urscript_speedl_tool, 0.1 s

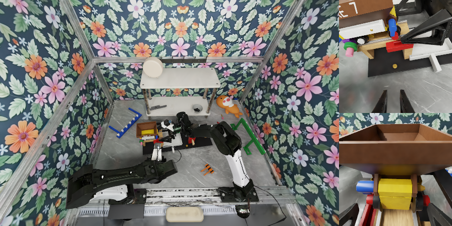R -60 797 466, -95 24 -18, -18 2 98, 94. L -75 780 313, -9 61 79, 99 14 0, 19. Camera 908, 0 78 63, 100 0 0

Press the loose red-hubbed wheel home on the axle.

speedl(in_tool([0.001, -0.003, 0.021, 0.00, 0.00, 0.00]), a=5) # right
rq_move(0) # right
speedl(in_tool([0.000, 0.000, 0.000, 0.00, 0.00, 0.00]), a=5) # left
rq_move(200) # left
